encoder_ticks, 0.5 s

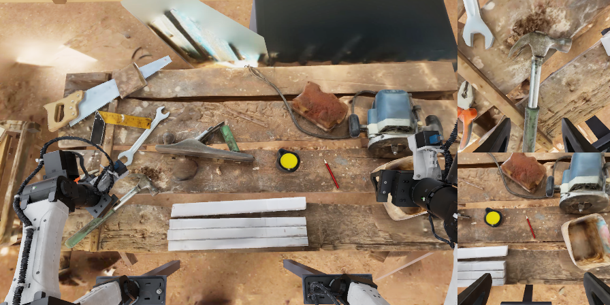R joints -14 77 98 -83 -7 -11, 277 -356 320, 48 1 -88, -1 -100 -1, 94. L joints 16 86 64 -64 10 57, 267 357 123, 12 -14 -98, -67 -75 3, 55. Camera 161 16 924, 28 0 -96, -1 -100 0
1891,2923,3162,1101,1969,1924,94,2229,3026,2782,1317,2161,2701,55

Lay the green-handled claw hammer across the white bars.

1891,2923,3162,1101,1969,1924,94,2221,3038,2740,1378,2167,2748,55
